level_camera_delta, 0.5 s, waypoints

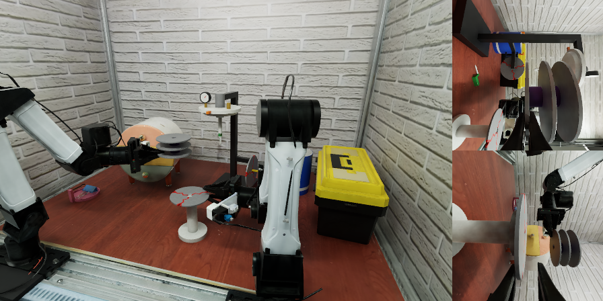R -49 336 615, -94 5 34, -5 -100 1, 24. L -212 261 735, 98 1 20, 0 -100 2, 4. Camera 462, 0 32 95, 100 0 0

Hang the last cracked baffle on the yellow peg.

R499504498500502499501 L500500500500500500496
